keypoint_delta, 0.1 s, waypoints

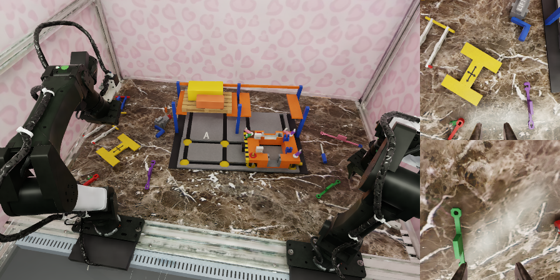R 452 660 435, 2 100 7, 56 5 -83, 41. L -292 538 568, 7 91 42, 99 -1 -16, 20. Camera 746, 0 74 67, 100 0 0

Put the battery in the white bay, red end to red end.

R517510481548503498505493470 L500500500496500501505500499
